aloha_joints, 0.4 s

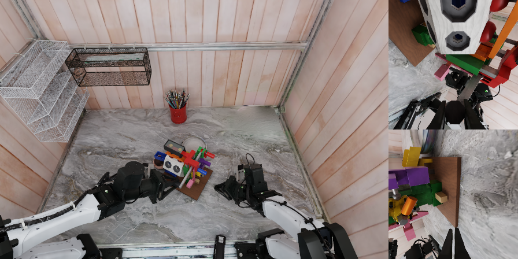R joints 12 61 18 0 -36 56, 230 -155 59, 41 70 -59, -29 -51 -81, 1. L joints -47 65 35 4 16 -99, 210 11 159, 36 -80 -47, 45 -29 84, 21. Camera -115 -55 858, 63 -1 -77, -3 -100 -1
[-0.829, 1.127, 0.606, 0.064, 0.272, -1.723, 0.19, 0.211, 1.068, 0.320, -0.001, -0.625, 0.972, 0.01]

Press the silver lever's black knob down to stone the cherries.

[-0.821, 1.270, 0.461, 0.336, 0.256, -1.730, 0.05, 0.211, 1.068, 0.320, -0.001, -0.625, 0.972, 0.02]
